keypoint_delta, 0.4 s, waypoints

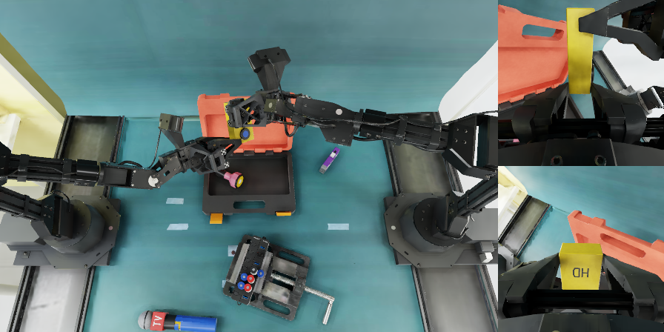R -33 602 434, -58 63 52, 80 32 51, 54. L -49 655 372, 77 28 57, 60 -62 -50, 29. Camera 873, -2 91 42, 100 2 0

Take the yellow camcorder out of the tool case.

R500500500484494490516506510 L501499499482518515517482486
